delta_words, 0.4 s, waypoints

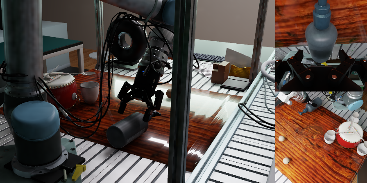R -17 440 895, -36 78 -51, 82 0 -58, 89. Camera 507, 0 37 93, 100 0 0

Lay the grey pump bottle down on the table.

R down 31 tipaway 0
